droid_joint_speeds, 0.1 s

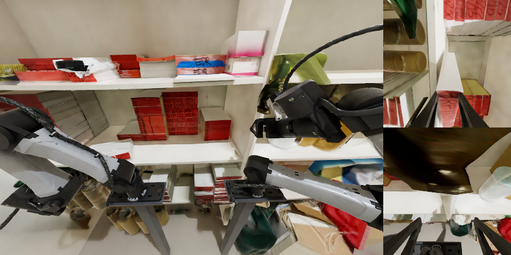R joints 53 9 52 -91 42 35, 109 -274 224, 84 0 -55, 0 -100 1, 93. L joints 99 127 30 59 83 -53, 118 538 26, 96 26 -7, 7 1 100, 35. Camera -242 12 443, 86 -1 -50, -2 -100 -2

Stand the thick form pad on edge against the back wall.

[0.00, 0.00, 0.00, 0.00, 0.00, 0.00, 0.00, 0.01, 0.10, 0.49, -0.44, -0.02, 0.06, 0.66]
